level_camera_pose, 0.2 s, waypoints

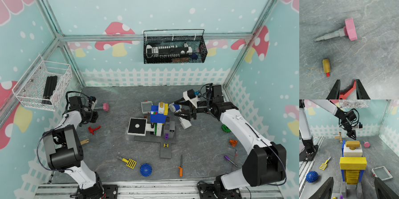R 136 602 439, -96 24 10, 10 -1 99, 67. L -341 802 523, 13 83 54, 97 -1 -23, 28. Camera 892, 0 77 63, 100 0 0
R534651360404524510510499599067 L415701381513583554597499477028

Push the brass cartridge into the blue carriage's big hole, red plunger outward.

R534651360404524510510499599066 L409706379507585552599500487028
